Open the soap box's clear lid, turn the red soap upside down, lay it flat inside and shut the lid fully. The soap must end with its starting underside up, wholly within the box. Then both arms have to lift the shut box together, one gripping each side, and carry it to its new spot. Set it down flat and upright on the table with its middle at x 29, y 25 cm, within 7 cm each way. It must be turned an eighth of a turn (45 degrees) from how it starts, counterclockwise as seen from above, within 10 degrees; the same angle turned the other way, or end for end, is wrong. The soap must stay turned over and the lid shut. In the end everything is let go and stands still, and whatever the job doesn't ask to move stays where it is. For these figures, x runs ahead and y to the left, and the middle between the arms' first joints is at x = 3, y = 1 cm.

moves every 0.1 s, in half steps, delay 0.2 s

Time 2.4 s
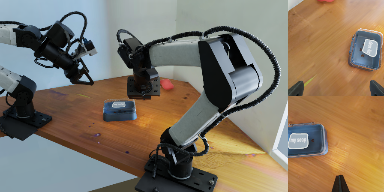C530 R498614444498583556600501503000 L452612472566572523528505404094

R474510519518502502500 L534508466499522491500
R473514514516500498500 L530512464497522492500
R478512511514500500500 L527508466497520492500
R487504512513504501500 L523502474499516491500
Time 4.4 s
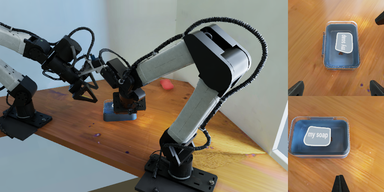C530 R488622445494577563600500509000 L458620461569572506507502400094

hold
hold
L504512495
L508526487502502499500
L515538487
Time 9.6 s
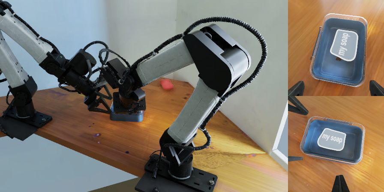C530 R488623445494577564600500509000 L470631462571570504503503400093

L486496490497534507500
L491496487497528507500
L493498483497522507500
L494500482498516504500
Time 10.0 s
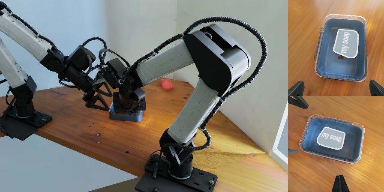C530 R488623445494577564600500509000 L469630464570571497493503400093

L494502485498510504500
L496500488498506504500
L495500489496506505500
L496500491498504504500
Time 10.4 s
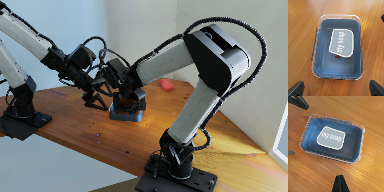C530 R488623445494577564600500509000 L469630463570571494488503401093

L500498493
L499500496
hold
hold
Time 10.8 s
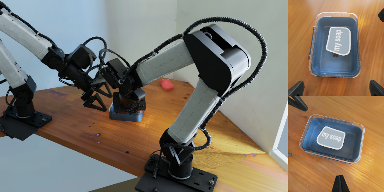C530 R488623445494577564600500509000 L468630462568572492487502401093

hold
L502500503499506498500
L503502508499512498500
L509506506499510498500
L512512503500506500500
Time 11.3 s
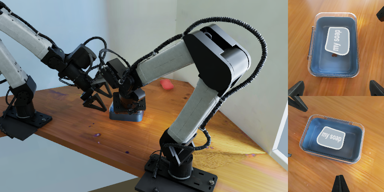C530 R488623445494577564600500509000 L468630462569572490484502401093

L519516496
L528512497
L529504499
L532500497501502494500
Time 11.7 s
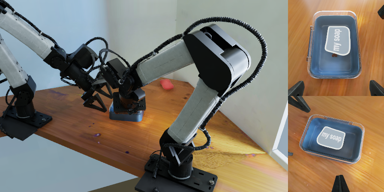C530 R488623445494577564600500509000 L469632463567574488482500402093

L532498497501500494500
L533500498501500494500
L526500499501500494500
L526502499501498494500
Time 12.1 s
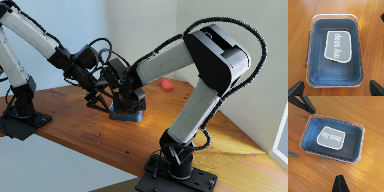C530 R488623445494577564600500509000 L472632462567574487481501402093

L528500497501498494500
L529500499
L524500503501496494500
L518502504501496494500
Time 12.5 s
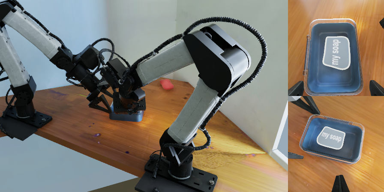C530 R488623445494577564600500509000 L474632461567573487480500402093

L515504504502496496500
L514504502
L512504503500496497495
L513504505502496496495
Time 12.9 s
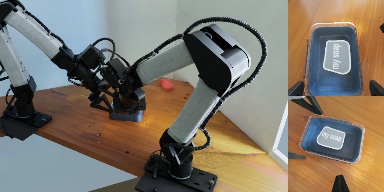C530 R488623445494577564600500509000 L475632461567573487480501402093

L512502506502496496494
L508500504502496499494
L503500505502496499494
L501500502502498499494
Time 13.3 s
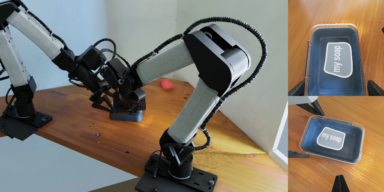C530 R488623445494577564600500509000 L476632461568572487481501402085

L501500502502498499495
L501500502500500500495
L500500500500500500507
hold
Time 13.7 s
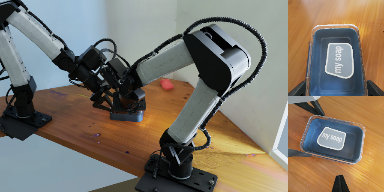C530 R488623445494577564600500509000 L477632461568572488482501402084

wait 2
L500496500491498501500
L500492500482494503500
L500486500471492504500
L499482498457492506500
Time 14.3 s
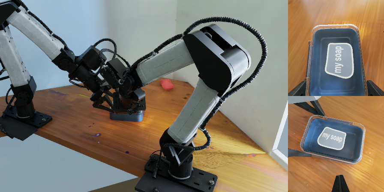C530 R488623445494577564600500509000 L477632461569572488483500401084

L496484498447492508500
L490488493441494510500
L485490486438494513500
L484488482435496512500
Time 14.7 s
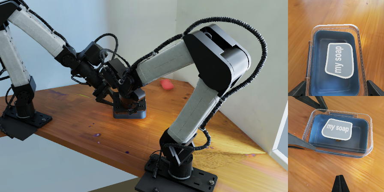C530 R488623445494577564600500509000 L479628464571568481490483402084

R507506517500504500500 L486486483434496510500
R513512532500508500500 L486486483433496509500
R516516550500510500500 L484486484433496506500
R516512560503510500500 L486484483435498505500
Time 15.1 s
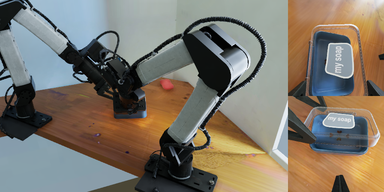C530 R489624445495578563600500508000 L479626465571563469498458409084

R504502564505506504500 L487486482451502503500
R493490566507502507500 L490490480465504503500
R485478555509498509500 L489492478477506502500
R481470543511498509500 L490494483482506503500
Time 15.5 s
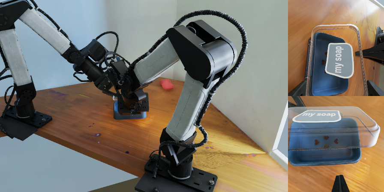C530 R493630452502580560600496502000 L479625466572556459501440420084

R482470533510496507500 L490496485486506500514
R487474526509498506500 L490496485488506501510
R487476524507500507500 L490498490491504501507
R489476523507500507500 L491502494492502503500
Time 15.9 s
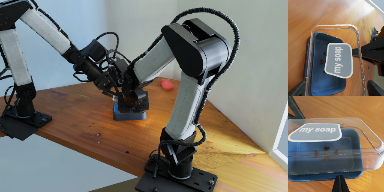C530 R492629454500579561600498503000 L478624464572553456500436423094

R491480521506500505500 L492504496
R493486515 L494506495
R496492508 L475492506
L457480519
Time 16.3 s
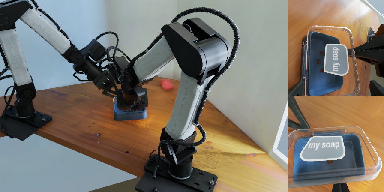C530 R491626457498577563600500503000 L478623464572552454499434425094

L438460534503502500500
L429440538510504493500
L449444522519508489500
L466462500524512485500
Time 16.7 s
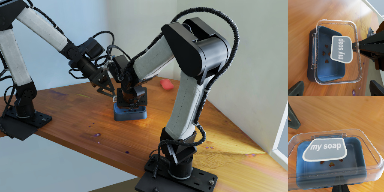C530 R491626457498577564600500503000 L471620470573552455503433426094

R497484512 L481476484532514482500
R491470526 L488478487538512478500
R488460538 L487478489547510474500
R491466539 L493480493554508469500
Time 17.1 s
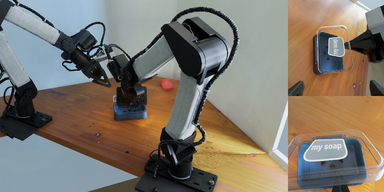C530 R489623460497576565600502503000 L467613471576550458494442419094

R495482538493498493500 L498476501563506465495
R496496540490498493500 L502474506568504461495
R495502541490498493500 L504470509570504460494
R491502543491498494500 L505468511571502459494
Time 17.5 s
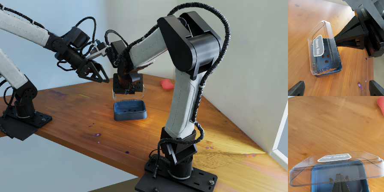C530 R486616470496574567600503502000 L465609469581547465482462409089

R495478521491498494500 L506466513570502457494
R500454500492498496500 L506466513570500457494
R529462499491494494500 L508462514570500457494
R556480507491492494500 L508458514571500454494
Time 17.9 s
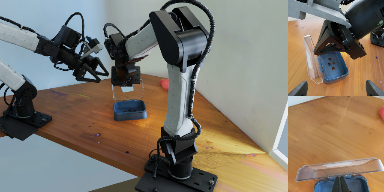C530 R484612477497575566600503502000 L465605468588539473474492404081

R592496525491488494500 L508456514571500454494
R603500537492482496500 L506454513572498453500
R602512547493476497500 L505452511571498452500
R591522555497470500500 L505448511571498452500
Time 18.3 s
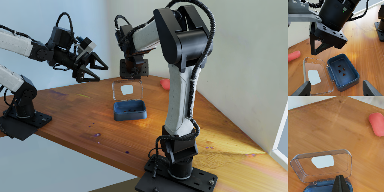C530 R498610483499578563600501501000 L465601468593529478471523407073

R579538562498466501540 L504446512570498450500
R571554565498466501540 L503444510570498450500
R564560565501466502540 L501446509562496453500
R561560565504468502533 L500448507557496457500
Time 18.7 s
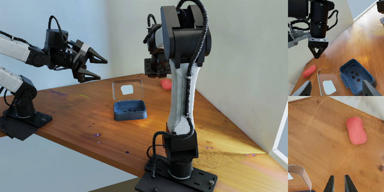C530 R518617492495580559600500507039 L466597468597517481475552419073

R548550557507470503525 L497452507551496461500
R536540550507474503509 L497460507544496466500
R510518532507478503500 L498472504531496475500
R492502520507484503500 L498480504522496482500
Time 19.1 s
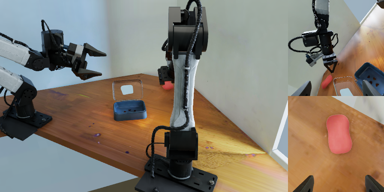C530 R531628501490581557599501516071 L466591469598506482483572433073

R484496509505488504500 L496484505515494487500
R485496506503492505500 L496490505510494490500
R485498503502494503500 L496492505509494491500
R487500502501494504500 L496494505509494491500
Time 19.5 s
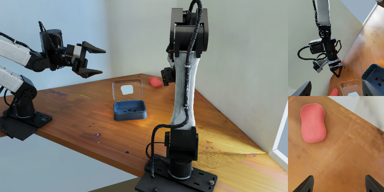C530 R531628503487580558598501521071 L466590468598503481486577437073

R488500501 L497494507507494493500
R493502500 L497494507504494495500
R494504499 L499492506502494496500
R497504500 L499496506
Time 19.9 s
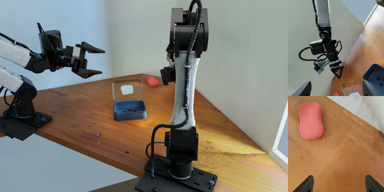C530 R530627503484579559597502523071 L466589468598500481488579440073

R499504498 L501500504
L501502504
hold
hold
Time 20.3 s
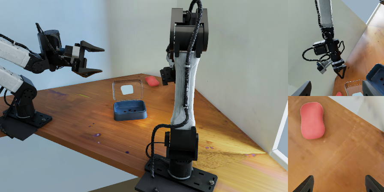C530 R530628503484579559597503523071 L466588469599499484491579440073

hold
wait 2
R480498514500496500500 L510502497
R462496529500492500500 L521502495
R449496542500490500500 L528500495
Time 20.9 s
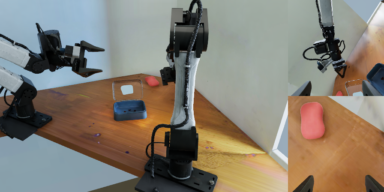C530 R530628504484579559597502523071 L466588469599499484491579440073

R440498536497488500500 L529494496
R447502526494490499500 L526484501
R460506513493494500500 L524472503504500492500
R475508506492498499500 L520466503506500491500
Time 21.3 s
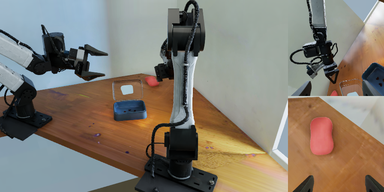C530 R522626512480577560595501530071 L469593468599504484487577438073

R478510501492498499500 L520464500506500491500
R480510502492498499500 L519466499506502491500
R480510502492498499500 L519468499506502491500
R481510501492498499500 L520470500506502491500
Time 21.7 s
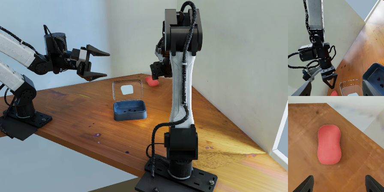C530 R518626515478578559594501533071 L470592468599503484488577438073

R482510498492500499500 L519468499506502491500
R482510498492500499500 L519468499505502489500
R483510500493500500500 L516468498505502489500
R488510497493500497500 L514468500504502492500
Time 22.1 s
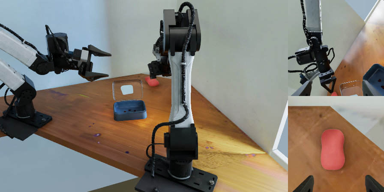C530 R516626516477578559594501535071 L471593468599503484488578438073

R493510493492502499500 L512468499504502492500
R496510491492502499500 L512468499504502492500
R496510491494502499500 L512472499504502492500
R496510491494502499500 L509478499503502493500
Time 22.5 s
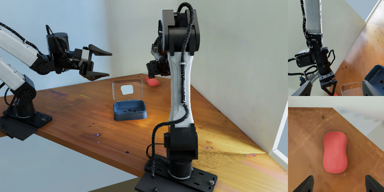C530 R515625517477578558593502536071 L472591468599502484489578439073

R496512491494502499500 L506488501
R497512490494502499500 L503494500
R499510491494502499500 L502496499
R503510493494504499500
